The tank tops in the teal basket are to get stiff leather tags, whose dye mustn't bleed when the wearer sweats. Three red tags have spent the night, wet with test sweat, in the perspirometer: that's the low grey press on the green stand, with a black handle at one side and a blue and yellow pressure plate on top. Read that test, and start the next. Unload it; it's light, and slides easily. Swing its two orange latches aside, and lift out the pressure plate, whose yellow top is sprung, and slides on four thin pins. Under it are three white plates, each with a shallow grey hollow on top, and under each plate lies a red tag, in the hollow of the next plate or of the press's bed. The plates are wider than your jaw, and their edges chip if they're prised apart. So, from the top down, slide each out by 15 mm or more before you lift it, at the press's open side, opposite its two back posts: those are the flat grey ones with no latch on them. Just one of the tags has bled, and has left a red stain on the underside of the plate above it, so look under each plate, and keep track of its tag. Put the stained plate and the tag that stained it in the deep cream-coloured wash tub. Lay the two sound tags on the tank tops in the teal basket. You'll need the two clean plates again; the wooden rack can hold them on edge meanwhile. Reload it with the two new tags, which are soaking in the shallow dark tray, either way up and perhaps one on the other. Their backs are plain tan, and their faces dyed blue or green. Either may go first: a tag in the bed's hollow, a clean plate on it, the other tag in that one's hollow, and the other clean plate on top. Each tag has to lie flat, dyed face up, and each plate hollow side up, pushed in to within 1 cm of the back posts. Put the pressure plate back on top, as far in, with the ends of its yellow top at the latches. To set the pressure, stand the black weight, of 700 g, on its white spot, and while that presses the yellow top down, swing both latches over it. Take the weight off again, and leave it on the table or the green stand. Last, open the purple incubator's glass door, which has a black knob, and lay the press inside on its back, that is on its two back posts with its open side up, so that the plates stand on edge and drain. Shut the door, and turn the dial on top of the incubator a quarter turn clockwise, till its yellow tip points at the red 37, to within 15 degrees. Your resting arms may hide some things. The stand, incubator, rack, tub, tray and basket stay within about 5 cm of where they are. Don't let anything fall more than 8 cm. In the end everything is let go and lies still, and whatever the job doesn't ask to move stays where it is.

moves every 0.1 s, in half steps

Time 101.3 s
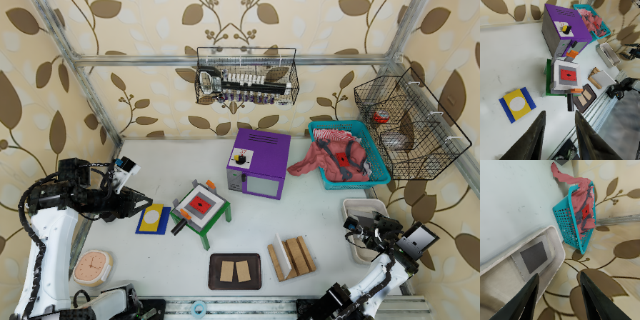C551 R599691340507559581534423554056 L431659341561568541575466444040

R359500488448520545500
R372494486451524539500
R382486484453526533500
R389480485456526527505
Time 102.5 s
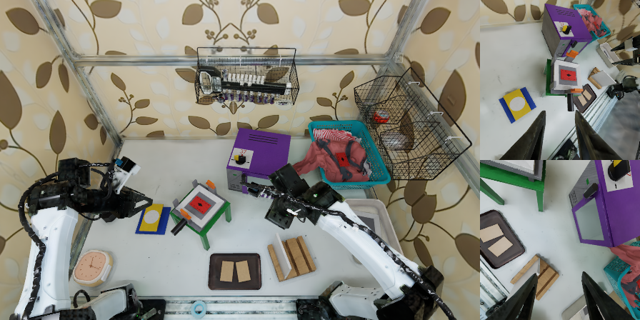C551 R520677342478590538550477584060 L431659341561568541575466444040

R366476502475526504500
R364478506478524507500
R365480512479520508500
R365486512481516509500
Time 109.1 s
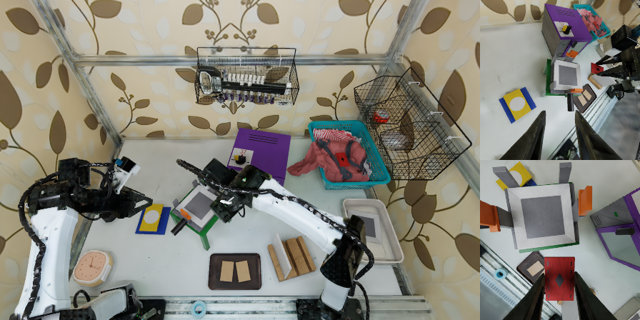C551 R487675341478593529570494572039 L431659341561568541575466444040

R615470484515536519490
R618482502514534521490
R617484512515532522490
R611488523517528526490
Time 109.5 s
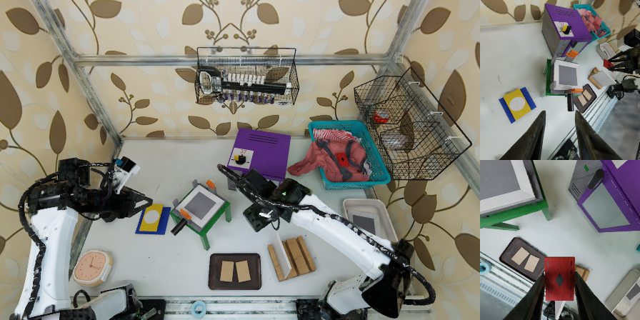C551 R513679338484593534582493557039 L431659341561568541575466444040

R609492529517524526490
R608496536518522528490
R602496539522518529490
R602498542528518526490
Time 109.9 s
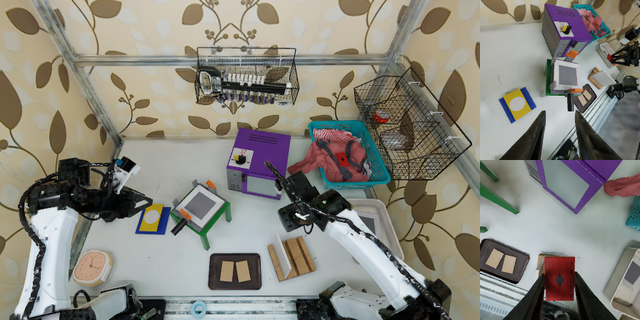C551 R538685340488592538592496538039 L431659341561568541575466444040

R602496545532516524490
R605496548536518520490
R608496550540520515490
R613496549543522509490
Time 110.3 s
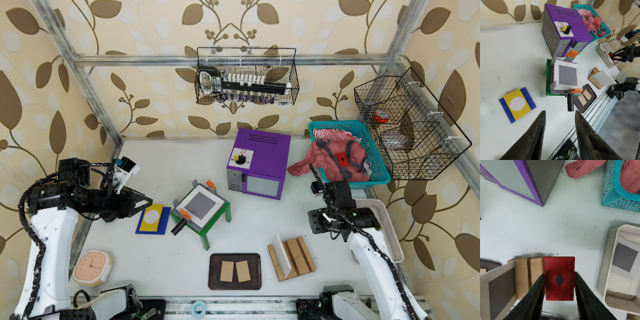C551 R561693341493589545599499517039 L431659341561568541575466444040

R618494551544524505490
R625490553544526499490
R631488555545526495490
R637486558542524492490
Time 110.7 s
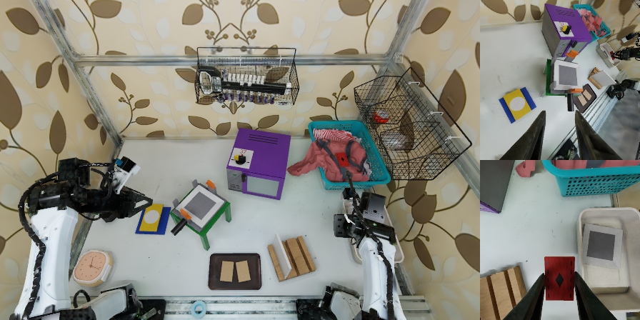C551 R584701341505585552600499491039 L431659341561568541575466444040

R644488559541524491490
R645490557539522490490
R645492554536520487490
R613502552535512486490
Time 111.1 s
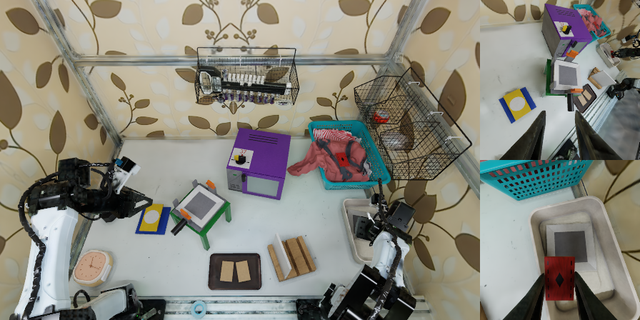C551 R606709342515584553596501471039 L431659341561568541575466444040

R584512550530504485490
R552518547528496485490
R539520544526492486490
R530508541525492488490
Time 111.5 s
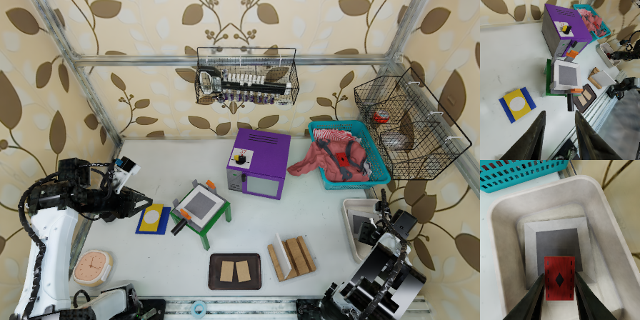C551 R611721341516583553595502468039 L431659341561568541575466444040

R526496537522494488490
R522476539521492489490
R516476533518494492490
R513476528514494494490
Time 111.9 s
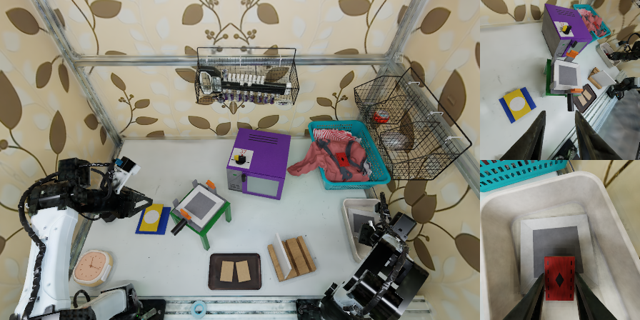C551 R612722343517582555595502469039 L431659341561568541575466444040

R513476528514494494490
R511476526514494494490
R513476528514494494490
R511476526514494494490
R512478525514496494490
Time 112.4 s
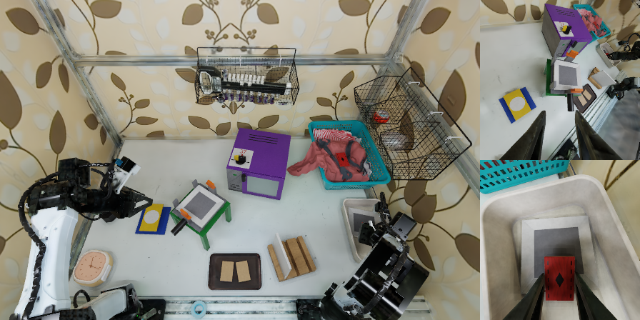C551 R613722344517581557595502470039 L431659341561568541575466444040

R511478521511496494490
R511480515510498495490
R507486510506500497490
R507488507
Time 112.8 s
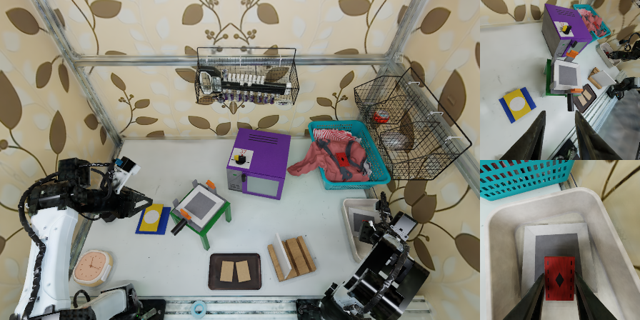C551 R613721345517578560596501471039 L431659341561568541575466444040

R506490505
R504492504
R503494503
hold
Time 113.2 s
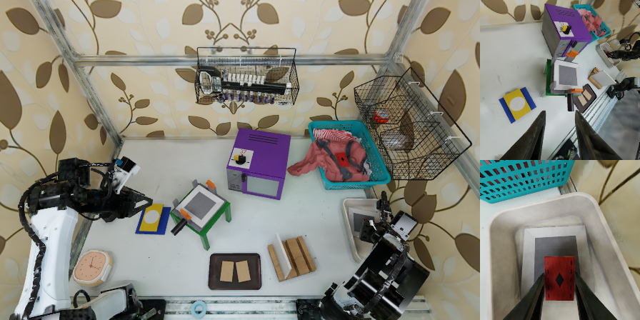C551 R614720346518578560596501471039 L431659341561568541575466444040

hold
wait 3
R500500500500500500522 L503506506495496509500
R500500500500500500522 L505512513491492519500
R500500500500500500516 L528516526486490536500
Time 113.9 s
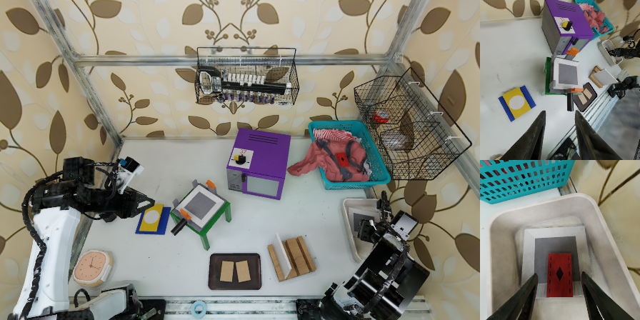C551 R614720346518578560596501471059 L433660341558572538577468445040

L543516539484488550500
L567514548486488563500
L573518553488486570500
R491490492496500504500 L570526542490486567500
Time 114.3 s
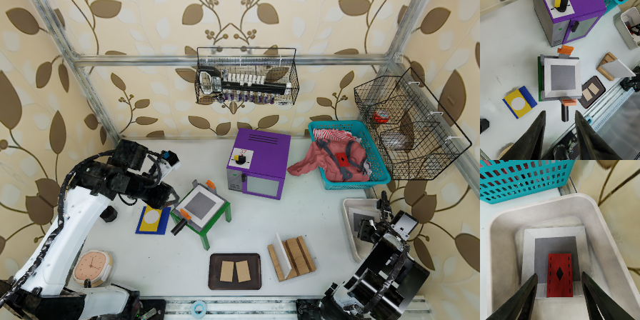C551 R614719346518578560596501471060 L451662346538588528578486439040

R482482487493502507500 L559536527491486560500
R471444487493498505500 L532538510491488546500
R461416486494496503500 L516530501493492531500
R428406502509476481495 L497514500497494519500
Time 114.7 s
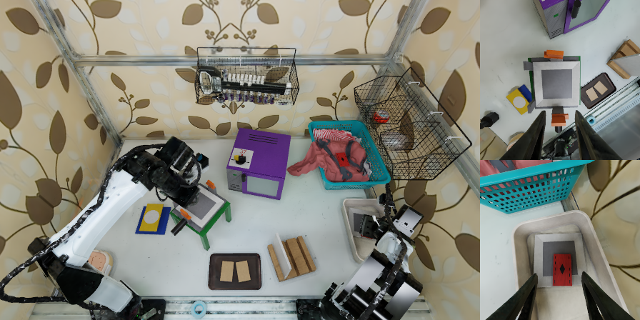C551 R612707347519575563596499473059 L461668347520595523579498439040

R397414512520458464495 L493502502500496511500
R363448507525444455492 L493498505502498507500
R356476501525438452495 L496498504503498506500
R361488498526438451492 L494500503500498506500
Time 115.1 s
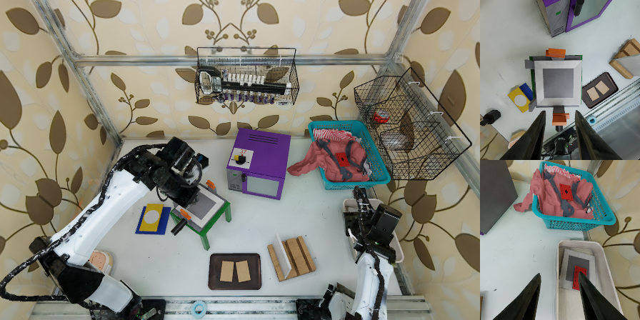C551 R589694349511559580598479501050 L460667347519595523580499440040

R367482500529440448495 L494500503
R371474501533440446492 L494500503
R375470500536442446495 L496500504
R380462498540444447492 L496502504
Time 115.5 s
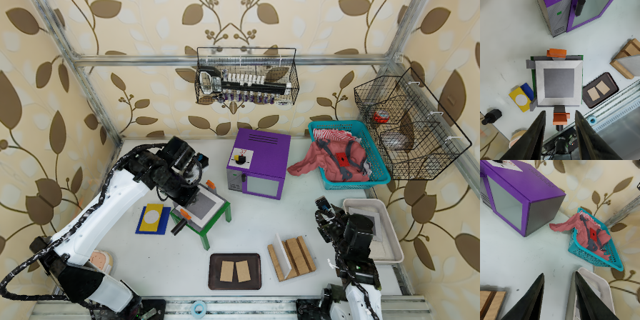C551 R564687348490539591583452530040 L460667347518596524580500440040

R380460498543446447495 L496504502
R377452496549448447492
R374444493553450448494
R371442490557452449492
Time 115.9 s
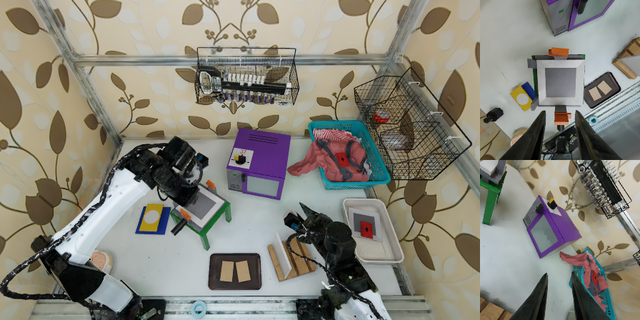C551 R539679345462523590555427541030 L459668347516596524580501441040

R369440489560456452495
R365456485564458453500
R362464482567458456500
R364478473570458462500
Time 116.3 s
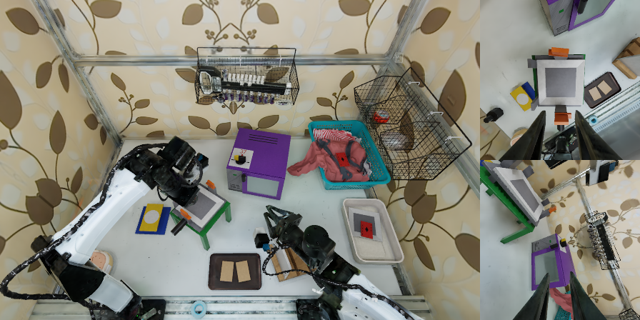C551 R514675340438512578522408532027 L459668347516596524580501441040

R368486466574458467500
R382506457570458471500
R395518452565460476500
R420524478545472487500
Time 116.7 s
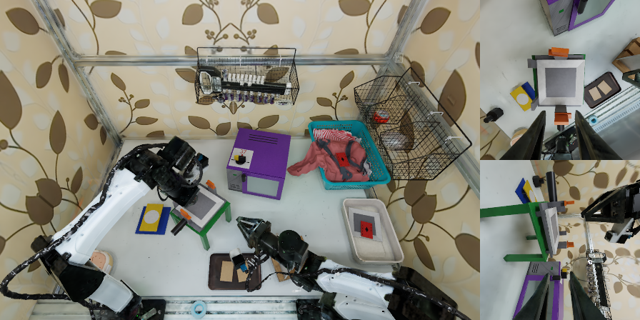C551 R494684334422510562496401511027 L459668347516596524580501441040

R436520501525484496500
R460512517513496501500
R470502518506500503500
R482486511507500507500
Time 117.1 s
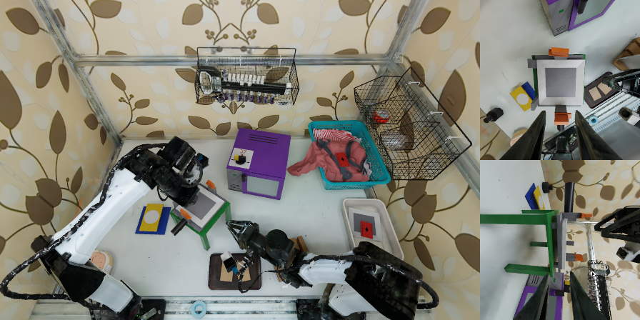C551 R487689336420511559491401508027 L459668347516596524580501441040

R490488505506500505500
R497494500
R497496500
hold
